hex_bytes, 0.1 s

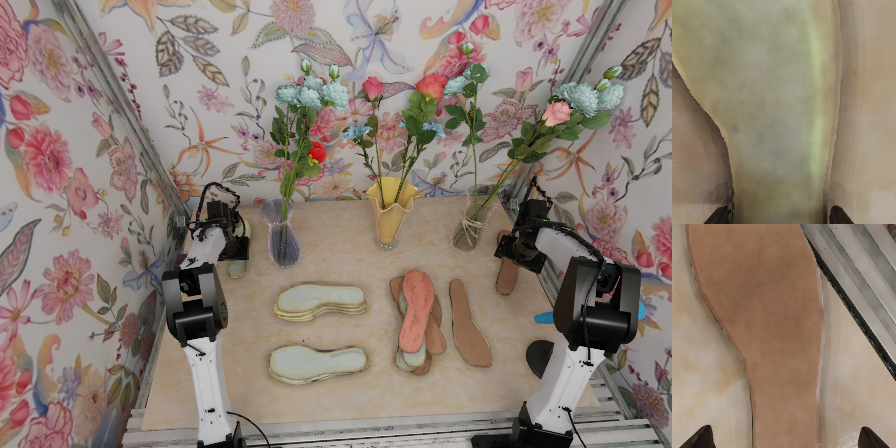R 504 823 557, 24 92 31, 84 -3 -55, 72. L -324 861 617, -1 92 38, 100 0 3, 51. Camera 883, -2 76 65, 100 2 0

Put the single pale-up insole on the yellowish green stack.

7AA81484E7F37D67F63B47E981676F8148037CCA3C
